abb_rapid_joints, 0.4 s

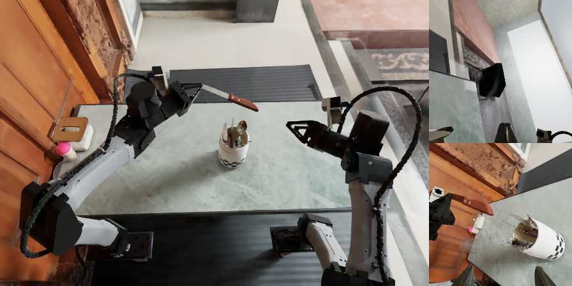R joints -15 49 58 -44 -54 23, 247 -238 327, 68 66 -33, 24 -62 -75, 56. L joints -31 81 65 13 17 -70, 372 30 366, 67 -75 -5, -22 -25 94, 2. Camera -132 10 892, 51 -3 -86, -4 -100 1
T_ROB_R: MoveAbsJ [-15.5,48.7,58.3,-44.0,-54.4,22.9], vmax, fine, tool0;
T_ROB_R: g_MoveTo 55.5;
T_ROB_L: MoveAbsJ [-30.8,80.7,64.9,13.0,17.4,-69.7], vmax, fine, tool0;
T_ROB_L: g_MoveTo 1.7;

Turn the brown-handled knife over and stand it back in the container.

T_ROB_R: MoveAbsJ [-13.8,57.2,64.5,-35.9,-60.0,40.6], vmax, fine, tool0;
T_ROB_R: g_MoveTo 55.8;
T_ROB_L: MoveAbsJ [-37.2,76.3,54.7,25.3,1.1,-84.6], vmax, fine, tool0;
T_ROB_L: g_MoveTo 0.0;
